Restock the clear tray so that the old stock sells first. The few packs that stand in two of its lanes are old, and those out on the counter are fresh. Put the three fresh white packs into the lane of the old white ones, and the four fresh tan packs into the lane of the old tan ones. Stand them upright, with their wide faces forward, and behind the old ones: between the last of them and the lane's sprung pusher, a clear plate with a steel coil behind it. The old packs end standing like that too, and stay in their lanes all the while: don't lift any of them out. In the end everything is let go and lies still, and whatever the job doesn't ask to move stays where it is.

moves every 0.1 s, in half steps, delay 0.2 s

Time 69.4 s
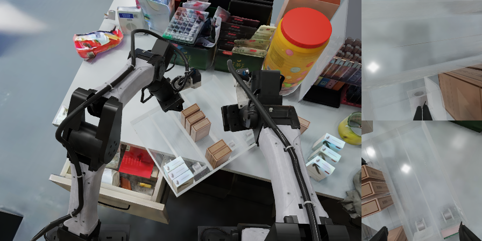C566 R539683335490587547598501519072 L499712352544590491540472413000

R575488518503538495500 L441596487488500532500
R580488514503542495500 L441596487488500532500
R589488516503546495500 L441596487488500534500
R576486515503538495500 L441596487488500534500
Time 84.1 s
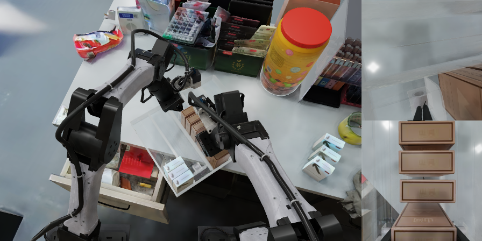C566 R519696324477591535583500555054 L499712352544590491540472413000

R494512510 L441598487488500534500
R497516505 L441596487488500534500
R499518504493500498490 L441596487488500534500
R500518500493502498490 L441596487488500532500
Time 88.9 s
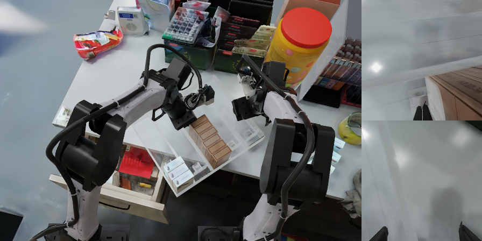C566 R551712355488592538594498535072 L508712339542591496541478411000

R502524493494502500500 L510386524517500494500
R502526493494502500500 L510362524519500493500
R504526493492502500500 L507352519521500492500
R504528493492502500500 L497364497519500493500
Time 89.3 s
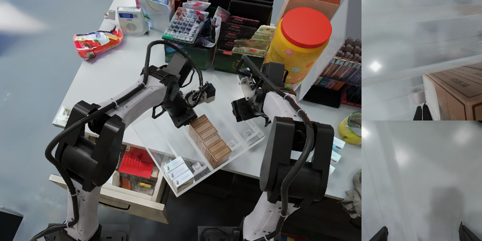C566 R551713355488592537594498535072 L508707339541591495541477412000

R504526493492502500500 L485382473515502494500
R502524493492502500500 L480400462514502496500
R502524493492502500500 L472424447514502496500
R502524493492502500500 L461450432512500497500
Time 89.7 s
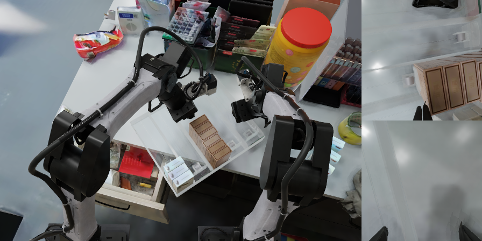C566 R551715354488593536594499535072 L507690336543590498540480410000

R504524493492502500500 L455464423510500497500
R504524491492502500500 L457478431512500497500
R504526491490502501500 L458492434514500496500
R503528489490502501500 L458506434512500497500
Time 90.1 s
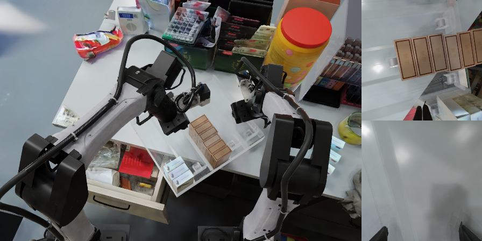C566 R551716354488593535594499535072 L501688325544590499539480410000

R503528489490502501500 L467500455510498497500
R502532485488502501500 L473512468508498498500
R501536481486502502500 L476528473510498497500
R502538477486502502500 L473542468
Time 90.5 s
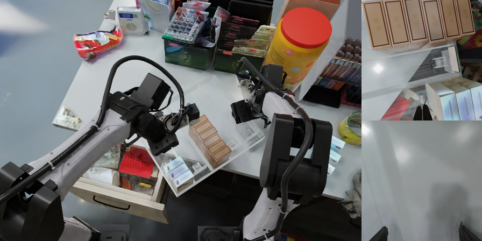C566 R551716354488593535594499535072 L496691315545589501538482409000

R502540477484502500500 L477530475
R499542473484502500500 L484520488504498501500
R501544471482502501500 L489516497506498500500
R503546470482502501500 L490516501506496500500
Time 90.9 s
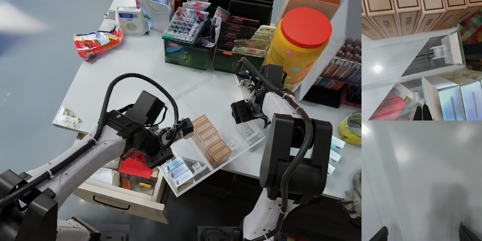C566 R551716354488593535594499535072 L492700309545589501538482409000

R502546468482502501500 L490514503
R500548469480502501500 L490510503
R500548467480502501500 L493508504502498501500
R502548468480502501500 L491510504
